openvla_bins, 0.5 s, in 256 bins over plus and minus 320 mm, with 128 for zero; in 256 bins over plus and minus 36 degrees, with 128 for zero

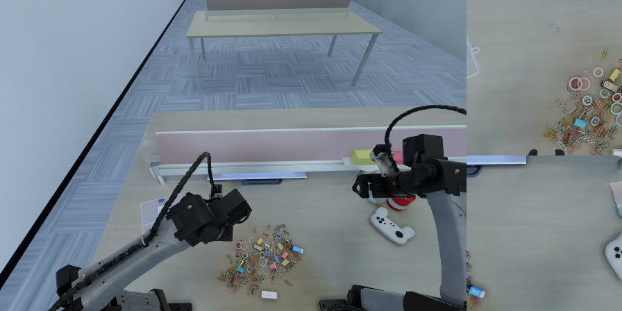R 418 99 622, 0 25 97, 100 -2 0, 93. L -48 214 614, 3 32 95, 100 3 -4, 13. Camera 839, -2 -68 -73

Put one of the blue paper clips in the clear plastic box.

128 128 128 128 128 128 255 178 148 123 128 131 117 33
